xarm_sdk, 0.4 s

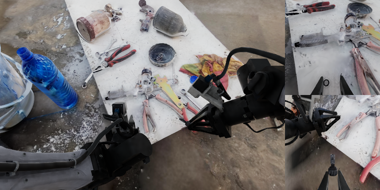R 205 -106 116, -14 76 -64, 79 -30 -53, 14. L 235 93 28, 86 4 -51, 8 -100 6, 25. Camera 54 -7 562, 46 10 -88, 11 -99 -5
right.set_servo_cartesian([205.3, -105.6, 115.8, -140.3, -34.0, 44.2])
right.set_gripper_position(127)
left.set_servo_cartesian([235.0, 93.1, 28.2, 173.3, -58.9, 10.3])
left.set_gripper_position(236)

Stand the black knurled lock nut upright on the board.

right.set_servo_cartesian([205.5, -105.6, 116.0, -140.3, -34.0, 44.2])
right.set_gripper_position(0)
left.set_servo_cartesian([227.8, 110.4, 15.8, 181.4, -59.0, 3.9])
